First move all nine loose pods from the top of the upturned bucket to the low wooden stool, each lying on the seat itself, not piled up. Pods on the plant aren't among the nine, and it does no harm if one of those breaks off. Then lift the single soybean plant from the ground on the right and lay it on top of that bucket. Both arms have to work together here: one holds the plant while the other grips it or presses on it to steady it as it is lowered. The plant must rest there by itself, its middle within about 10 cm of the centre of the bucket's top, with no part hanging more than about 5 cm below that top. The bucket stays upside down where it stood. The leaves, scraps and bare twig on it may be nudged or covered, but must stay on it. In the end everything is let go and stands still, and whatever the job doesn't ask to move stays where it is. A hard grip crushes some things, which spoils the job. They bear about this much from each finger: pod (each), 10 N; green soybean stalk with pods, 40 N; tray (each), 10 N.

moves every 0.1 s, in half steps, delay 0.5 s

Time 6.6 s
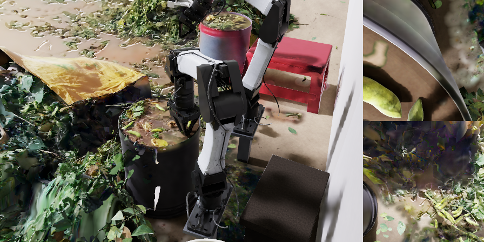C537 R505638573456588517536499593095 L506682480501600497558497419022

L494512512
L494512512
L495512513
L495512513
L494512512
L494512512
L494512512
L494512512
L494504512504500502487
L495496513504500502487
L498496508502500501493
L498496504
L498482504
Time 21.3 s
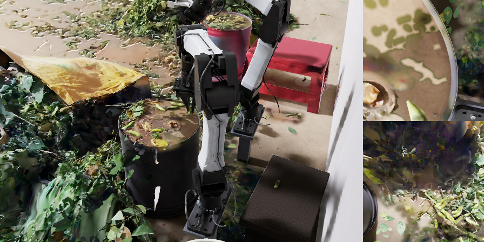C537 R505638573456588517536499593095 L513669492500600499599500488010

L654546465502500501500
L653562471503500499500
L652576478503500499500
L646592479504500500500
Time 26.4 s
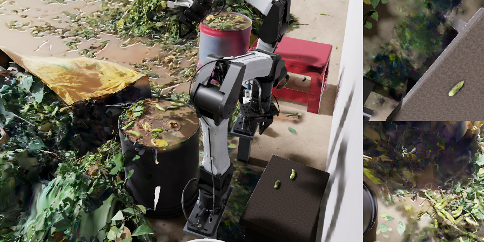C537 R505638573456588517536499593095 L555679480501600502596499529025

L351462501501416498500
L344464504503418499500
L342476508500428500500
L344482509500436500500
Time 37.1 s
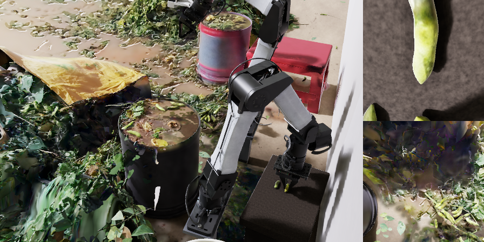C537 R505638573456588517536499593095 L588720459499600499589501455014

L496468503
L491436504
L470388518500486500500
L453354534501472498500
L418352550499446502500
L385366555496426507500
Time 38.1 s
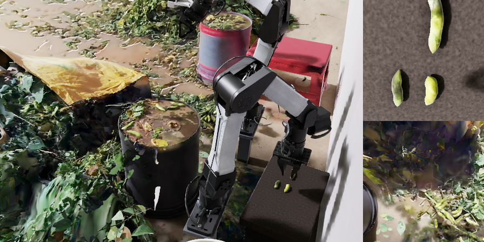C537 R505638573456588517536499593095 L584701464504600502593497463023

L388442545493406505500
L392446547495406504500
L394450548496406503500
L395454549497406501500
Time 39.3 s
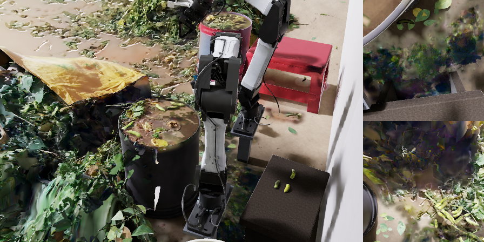C537 R505638573456588517536499593095 L533673492501600501554499584023

L382496558494428499500
L403500544494444499500
L447500515492466498500
L475500500492478498500
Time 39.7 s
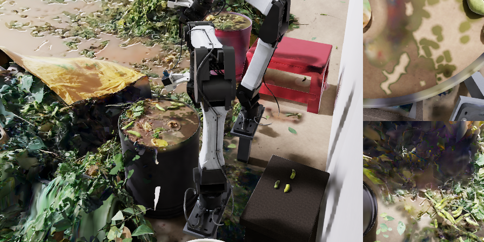C537 R505638573456588517536499593095 L511669505500600501503499600023

L492500489492488498500
L492500489494490499500
L493500492496492498500
L492500494496492498500
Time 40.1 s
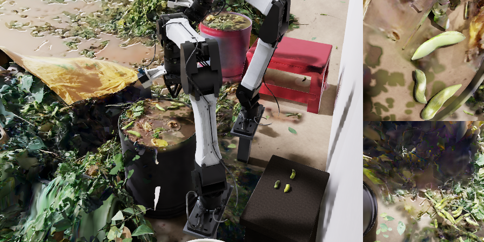C537 R505638573456588517536499593095 L495669515500600502474498597023

L491502495496494498500
L493502496
L496504498
hold
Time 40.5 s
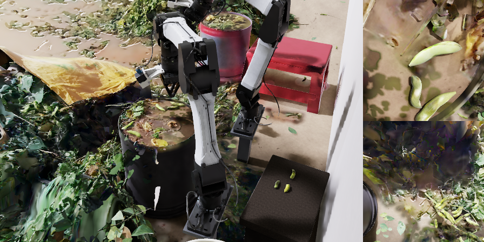C537 R505638573456588517536499593095 L494669515500600500470500596023

hold
hold
hold
L500518504504496502500
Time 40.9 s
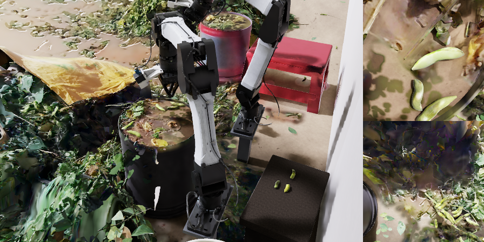C537 R505638573456588517536499593095 L493669515501600499468501595023

L499538506505494503500
L500550504505494503500
L500544504507496504500
L498526508511498506500
L498518508512500504500
L500510504512500504500
L502508501509500505500
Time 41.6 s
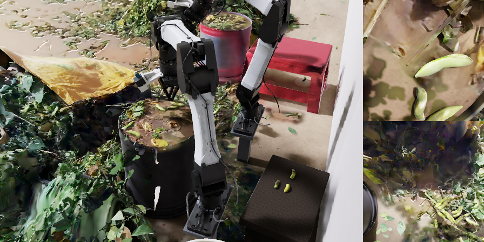C537 R505638573456588517536499593095 L493674514502600496466504594023

L502500501509500505500
L502500501505500503500
hold
hold
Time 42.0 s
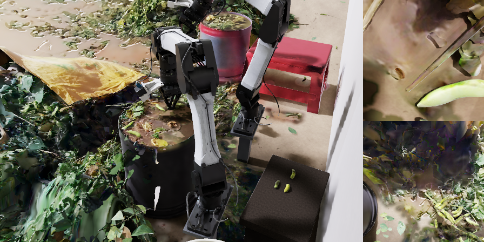C537 R505638573456588517536499593095 L493682513502600495465506593023

L502500501505502503486
L502500501505502503486
L504500497502502501493
L505498491
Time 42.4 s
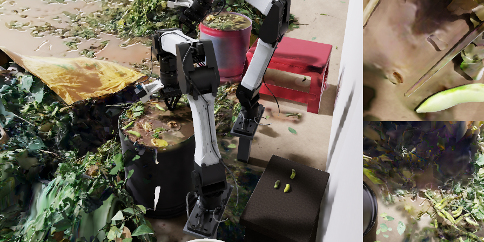C537 R505638573456588517536499593095 L493682513502600497464504593023

L505498491
L504498493
L504498493
L504498493
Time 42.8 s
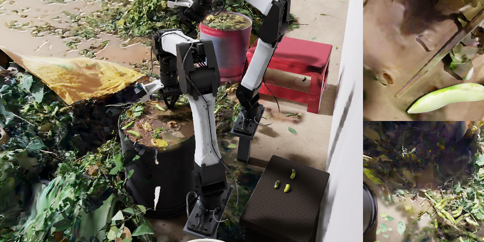C537 R505638573456588517536499593095 L493682515501600500464501593009

L503484495
L501470494
L500448500
L494426511
L495428513505500503500
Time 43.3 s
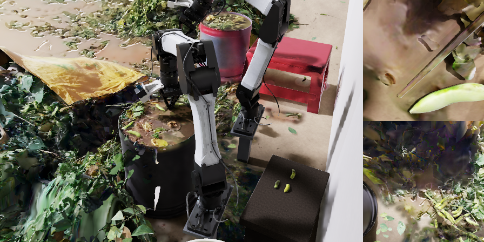C537 R505638573456588517536499593095 L493682514501600499464501593009

L496444507
L499474502
L498492504
L495504509
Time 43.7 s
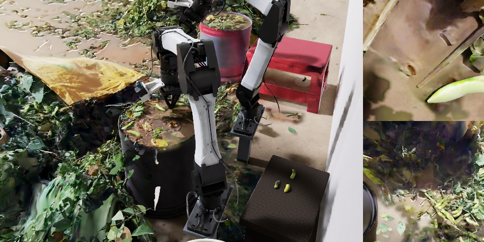C537 R505638573456588517536499593095 L494676513501600497464503593009

L493504514
L492504516
L495502513
L498500508
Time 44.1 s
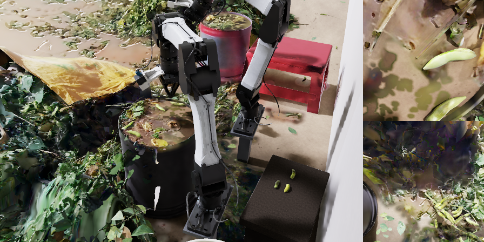C537 R505638573456588517536499593095 L494668512501600498464502593009

L497500505
L497500505
L497500505
L497500505
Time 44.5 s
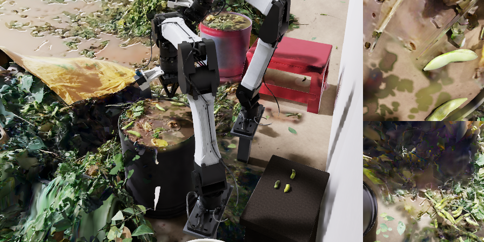C537 R505638573456588517536499593095 L493669513501600497464503593009

L497500505
hold
hold
hold
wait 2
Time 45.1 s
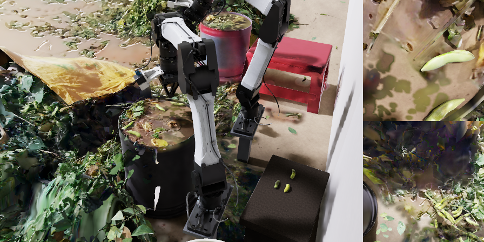C537 R505638573456588517536499593095 L493669513501600498464502593009

L524500481500510500500
L548500464500520500500
L589502429500542500500
L617490410504562500500
L626490401507578499500
L622496406509586500500
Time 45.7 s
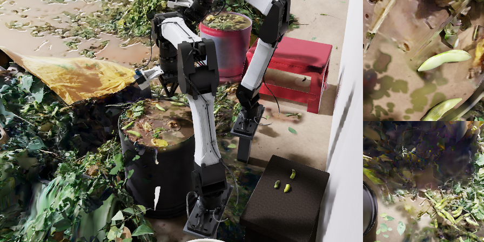C537 R505638573456588517536499593095 L493669514501600498465502593009

L612510412505590498500
L605518415503592499500
L598522420503592499500
L595524421503592499500
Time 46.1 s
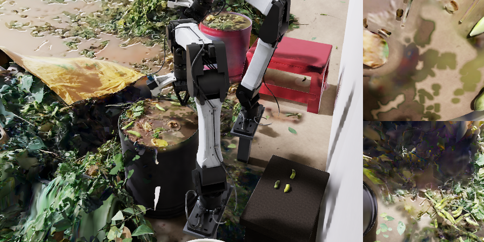C537 R505638573456588517536499593095 L507671503501600496485504599009

L590528423503590499500
L587532424501590498500
L586538425501590498500
L585540427501588498500
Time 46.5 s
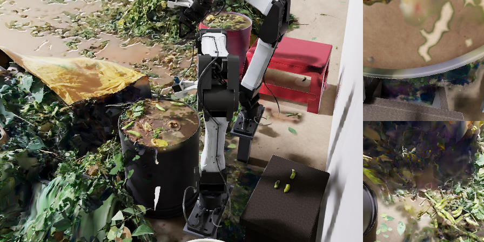C537 R505638573456588517536499593095 L527672489500600497532502595009

L587546428502588496500
L587550428505586496500
L589562429503586495500
L591568430503586495500
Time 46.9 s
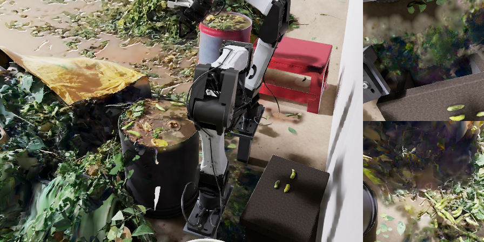C537 R505638573456588517536499593095 L543676476499600497574503567009

L596588433503586495500
L601606431501586494500
L591624442501574494500
L585632454503564490500
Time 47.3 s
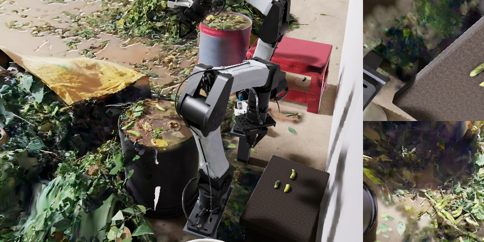C537 R505638573456588517536499593095 L557683463497600497597503523009

L563614474502540488500
L549594487503522486500
L535564498504508484500
L523550499502504488500
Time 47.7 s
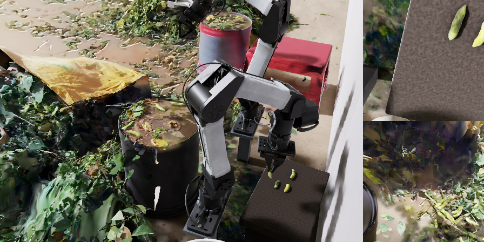C537 R505638573456588517536499593095 L571698451494600498597505476009

L512530499502504492500
L504516497501502494500
L498508495
L492506494
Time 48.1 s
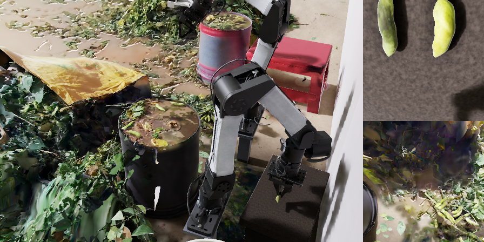C537 R505638573456588517536499593095 L579715446494600499590505456009

L492504494
L489504494
L491502495
L495500497
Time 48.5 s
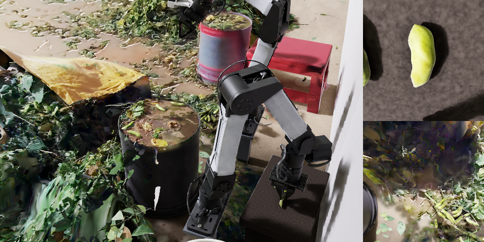C537 R505638573456588517536499593095 L582720447498600500590501456009

L501496498
L503496499
L503496499
hold
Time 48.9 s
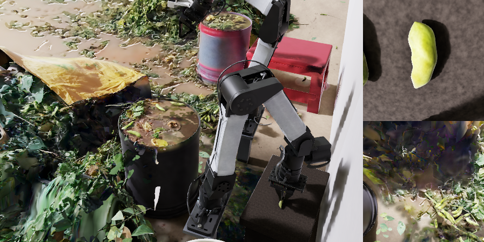C537 R505638573456588517536499593095 L581721446498600500589502455009

hold
hold
L500500500500500500516
L500500500500500500516
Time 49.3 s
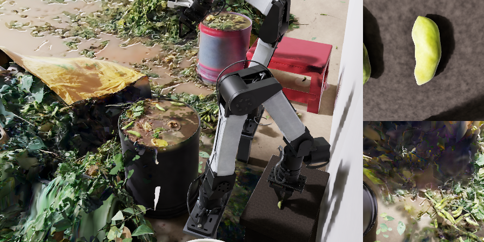C537 R505638573456588517536499593095 L581720446499600500589501455009

L500500500499500502509
hold
hold
hold
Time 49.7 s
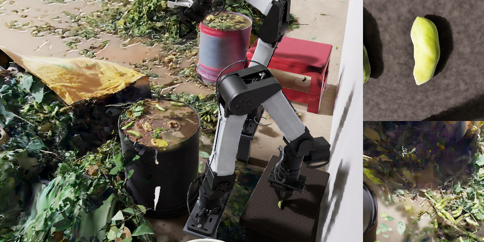C537 R505638573456588517536499593095 L581720446499600500589501455012

L497470501
L494440503
L476394517500496500500
L457364531500490500500
L416360549498480504500
L385368560494472511500
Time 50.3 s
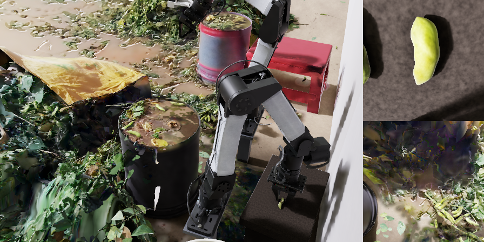C537 R505638573456588517536499593095 L581720446498600500589501455024

L358390564493468514500
L353402565490466515500
L350418566491464513500
L351426569490466511500
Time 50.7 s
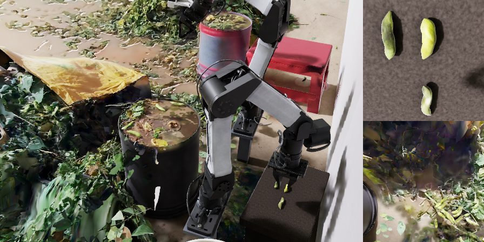C537 R505638573456588517536499593095 L580704450504600502590497457024

L354436573492466507500
L356442576491466504500
L361454581492466503500
L363462584492466503500
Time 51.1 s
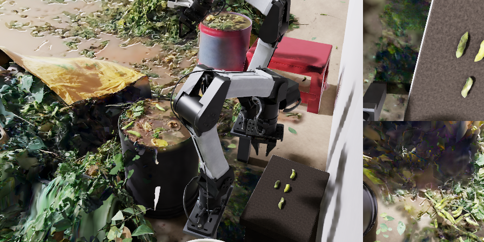C537 R505638573456588517536499593095 L561685464503600503598497480024

L363470589494466499500
L363474593496466500500
L362482595498466499500
L362488595498468499500
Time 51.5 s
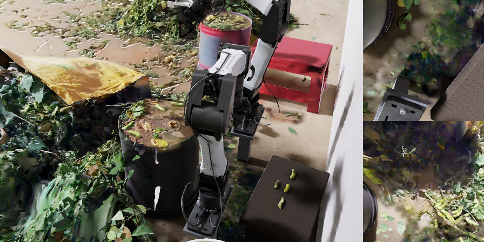C537 R505638573456588517536499593095 L537675478500600502600499509024

L364494592498470499500
L367500591498472499500
L391506571498478499500
L413508554498484499500
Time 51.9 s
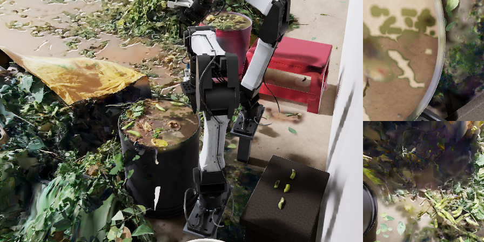C537 R505638573456588517536499593095 L514669494500600500594500533024

L452506522496492498500
L478502507
L494504495
L494504495
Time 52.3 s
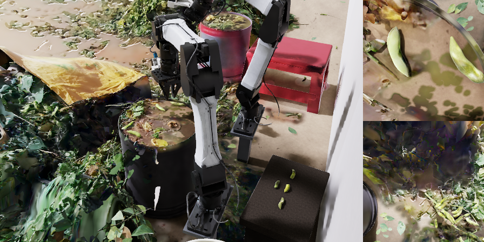C537 R505638573456588517536499593095 L488668513499600502586500551024

L492506498
L491506500
L492506503
L493506501
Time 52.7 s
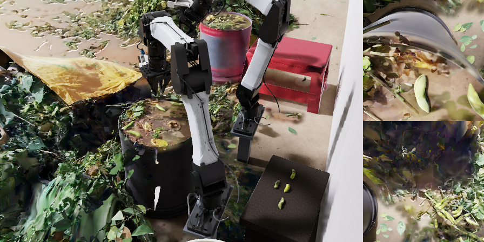C537 R505638573456588517536499593095 L483668516499600501585500553024

L497504501
hold
hold
hold
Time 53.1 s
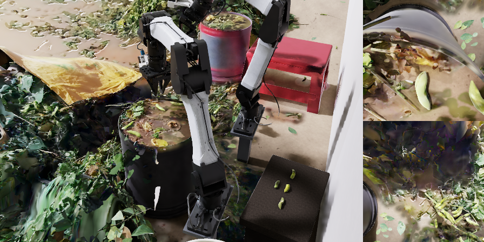C537 R505638573456588517536499593095 L483669516500600500585500553024

L498518504
L497536505502500501500
L498550504
L499552502
L497536505507500504500
L496522507509500505500
L499512506509500505500
